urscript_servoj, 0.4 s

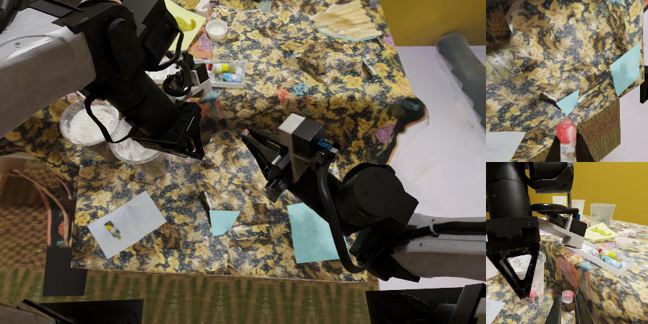R joints 50 97 24 75 3 0, 277 11 171, 68 73 4, 74 -68 -1, 11. L joints -25 102 85 -71 27 -3, 271 104 133, -16 -41 -90, -34 -83 44, 12. Camera 71 40 562, 39 -3 -92, -3 -100 2
servoj([0.8782, 1.6877, 0.4152, 1.3105, 0.0607, 0.0025]) # right
rq_move(225) # right
servoj([-0.4357, 1.7843, 1.4790, -1.2446, 0.4641, -0.0516]) # left
rq_move(221) # left

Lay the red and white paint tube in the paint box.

rq_move(240) # right
servoj([-0.4327, 1.8734, 1.6500, -1.3658, 0.5866, 0.5689]) # left
rq_move(231) # left
